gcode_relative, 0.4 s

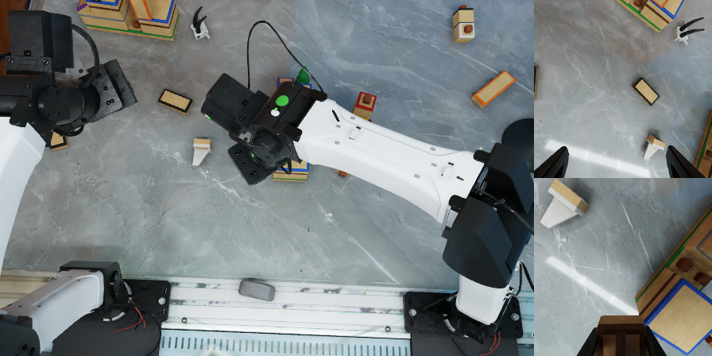R 233 58 100, 17 11 -98, 60 -80 2, 32. L 298 307 181, 50 0 -86, 37 -90 22, 81. Camera -30 42 792, 32 0 -95, 4 -100 1

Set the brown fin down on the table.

T1 G91 G1 X-38.9 Y12.7 Z-20.6 A-0.1 B-0.1 C4.7 S0.0
T2 G91 G1 X0.0 Y0.0 Z0.0 A0.0 B0.0 C0.0 S81.2
